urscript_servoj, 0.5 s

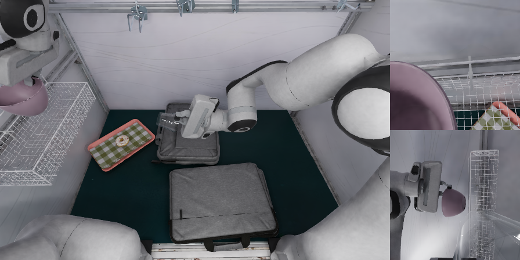R joints 13 13 14 -135 111 86 -18, 384 113 339, -18 94 30, 0 31 -95, 5. L joints -9 -27 19 -122 35 91 -37, 376 508 502, -14 44 -89, 99 0 -15, 5. Camera -60 59 792, 65 -1 -76, -1 -100 0
servoj([0.2331, 0.2328, 0.2367, -2.3484, 1.9331, 1.4947, -0.3107]) # right
rq_move(239) # right
servoj([-0.1545, -0.4656, 0.3342, -2.1272, 0.6194, 1.5920, -0.6485]) # left
rq_move(240) # left

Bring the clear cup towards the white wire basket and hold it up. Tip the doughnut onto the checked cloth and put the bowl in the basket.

servoj([0.2373, 0.2342, 0.2312, -2.3477, 1.9331, 1.4947, -0.3107]) # right
rq_move(255) # right
servoj([-0.1358, -0.4605, 0.3486, -2.2114, 0.6313, 1.6798, -0.6747]) # left
rq_move(255) # left
